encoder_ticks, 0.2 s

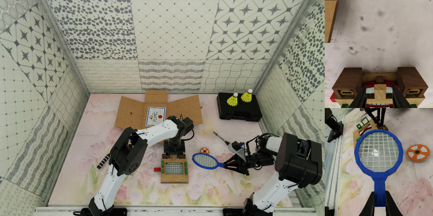R joints -24 103 47 -68 -54 -104, 208 -253 70, 2 87 -49, 88 -25 -41, 16. L joints -47 127 102 -68 4 -48, 269 -4 41, -12 -1 -99, 1 -100 1, 37. Camera -109 49 882, 64 1 -77, 0 -100 0
1771,3221,2578,1273,1435,864,16,1513,3496,3204,1275,2096,1504,37

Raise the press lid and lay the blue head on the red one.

1771,3221,2578,1273,1435,864,0,1513,3496,3204,1275,2096,1504,31
